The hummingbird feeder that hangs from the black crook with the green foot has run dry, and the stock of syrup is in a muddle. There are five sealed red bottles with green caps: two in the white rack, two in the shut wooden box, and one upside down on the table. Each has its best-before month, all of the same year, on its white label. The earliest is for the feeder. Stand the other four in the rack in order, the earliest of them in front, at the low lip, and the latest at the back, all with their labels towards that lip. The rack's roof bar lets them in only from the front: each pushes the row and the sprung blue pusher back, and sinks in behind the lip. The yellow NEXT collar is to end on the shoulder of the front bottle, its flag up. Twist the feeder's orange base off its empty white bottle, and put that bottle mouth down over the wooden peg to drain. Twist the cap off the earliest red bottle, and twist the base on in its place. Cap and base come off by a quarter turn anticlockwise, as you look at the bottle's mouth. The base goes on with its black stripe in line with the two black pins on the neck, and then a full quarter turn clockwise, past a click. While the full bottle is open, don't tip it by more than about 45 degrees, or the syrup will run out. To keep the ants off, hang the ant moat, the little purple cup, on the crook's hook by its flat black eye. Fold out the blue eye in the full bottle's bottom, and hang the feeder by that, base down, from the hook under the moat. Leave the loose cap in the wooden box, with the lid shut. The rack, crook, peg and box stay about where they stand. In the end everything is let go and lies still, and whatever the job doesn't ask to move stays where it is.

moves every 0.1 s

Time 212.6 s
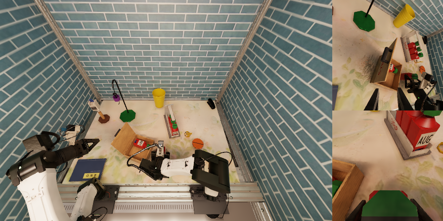C551 R492687320507555584600499492064 L413635311542556571581441498026

R502508497
R501507497
R499504498
R499502499
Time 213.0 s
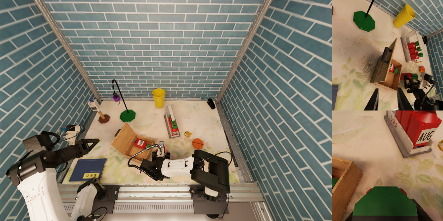C551 R492688320506556583600500493064 L413635311542556571581441498026

hold
hold
R500500500500501500472
R500499500500501500472
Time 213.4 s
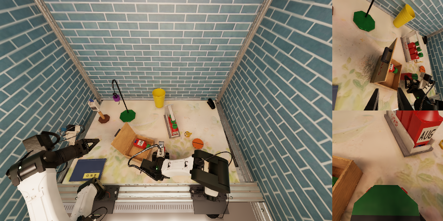C551 R492689319506556583600500493048 L413635311542556571581441498026

R500499500500501500485
R500499500500501500492
R500499500500501500492
R500499500500500500491
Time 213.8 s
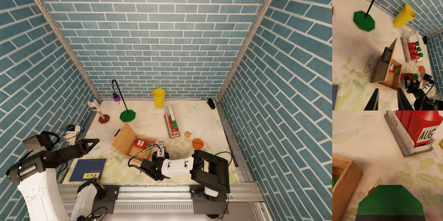C551 R492689319506556583600500493046 L413635311542556571581441498026

hold
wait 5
R500482501
R502465502499500499490
R511464513501494501490
